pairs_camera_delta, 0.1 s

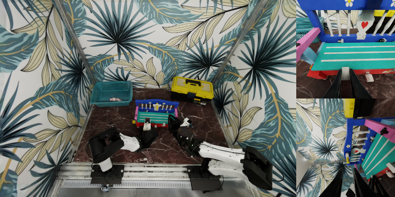R 145 124 780, -27 -65 71, -2 74 67, 26. L -4 192 881, 5 -48 87, 100 6 -2, 20. Camera 893, 2 -63 -78

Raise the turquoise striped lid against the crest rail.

R: position x=+0 y=+0 z=+0 grip=+1 | L: position x=+0 y=+0 z=+0 rotation rx=+0.0 ry=-0.1 rz=+0.0 grip=-6
